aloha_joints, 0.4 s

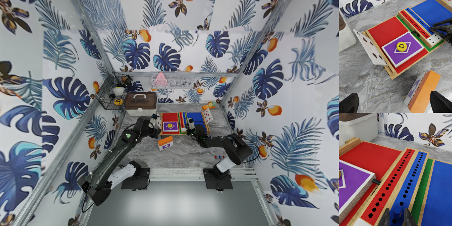R joints 29 93 29 43 1 0, 370 -102 114, 82 44 -36, 47 -88 0, 19. L joints -30 55 62 -49 0 0, 247 161 270, 63 -37 -68, -50 -86 0, 89. Camera -122 62 899, 63 0 -78, 0 -100 1
[-0.522, 0.966, 1.076, -0.856, 0.008, 0.004, 0.97, 0.503, 1.618, 0.504, 0.757, 0.014, 0.001, 0.21]

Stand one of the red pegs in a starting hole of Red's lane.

[-0.522, 0.966, 1.076, -0.856, 0.008, 0.004, 0.98, 0.502, 1.268, 0.519, 0.242, 0.012, 0.008, 0.21]
